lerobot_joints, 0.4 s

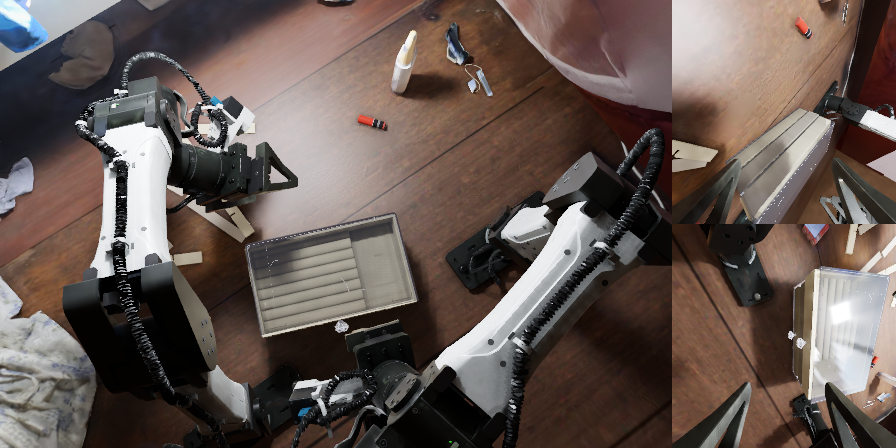R joints 104 94 86 -80 19 34, -19 52 170, 31 11 -94, 90 -36 26, 74. L joints -21 114 89 -81 43 17, 259 29 121, -43 -57 -70, -35 -61 71, 93. Camera 46 56 856, 15 -10 -98, -56 -83 0
{"right_j1.pos": 104.1, "right_j2.pos": 94.3, "right_j3.pos": 85.8, "right_j4.pos": -79.7, "right_j5.pos": 19.5, "right_j6.pos": 34.4, "right_grip.pos": 79, "left_j1.pos": -20.9, "left_j2.pos": 114.0, "left_j3.pos": 89.3, "left_j4.pos": -81.2, "left_j5.pos": 43.2, "left_j6.pos": 17.5, "left_grip.pos": 99}

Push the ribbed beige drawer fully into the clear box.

{"right_j1.pos": 104.8, "right_j2.pos": 94.9, "right_j3.pos": 88.1, "right_j4.pos": -83.4, "right_j5.pos": 19.1, "right_j6.pos": 36.2, "right_grip.pos": 80, "left_j1.pos": -20.9, "left_j2.pos": 111.6, "left_j3.pos": 89.8, "left_j4.pos": -80.9, "left_j5.pos": 41.3, "left_j6.pos": 16.1, "left_grip.pos": 100}
